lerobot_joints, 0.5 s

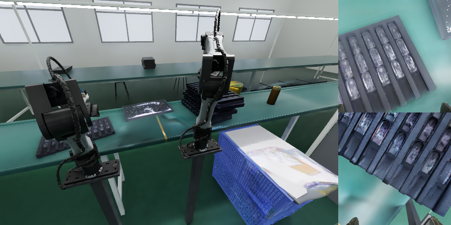R joints -26 69 86 -84 8 24, 200 -378 278, 29 -31 -91, -79 -62 -5, 69. L joints 21 55 41 -43 21 21, 254 281 141, 61 -15 -78, -15 -99 8, 92. Camera -446 49 509, 83 -25 -50, -28 -96 0
{"right_j1.pos": -26.2, "right_j2.pos": 68.6, "right_j3.pos": 86.4, "right_j4.pos": -83.8, "right_j5.pos": 8.3, "right_j6.pos": 24.3, "right_grip.pos": 74, "left_j1.pos": 20.8, "left_j2.pos": 55.0, "left_j3.pos": 40.9, "left_j4.pos": -42.5, "left_j5.pos": 21.2, "left_j6.pos": 21.1, "left_grip.pos": 99}

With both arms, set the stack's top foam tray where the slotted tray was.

{"right_j1.pos": -31.3, "right_j2.pos": 68.4, "right_j3.pos": 84.5, "right_j4.pos": -84.8, "right_j5.pos": 12.3, "right_j6.pos": 32.8, "right_grip.pos": 74, "left_j1.pos": -0.6, "left_j2.pos": 52.9, "left_j3.pos": 39.3, "left_j4.pos": -32.3, "left_j5.pos": 13.9, "left_j6.pos": 8.4, "left_grip.pos": 100}
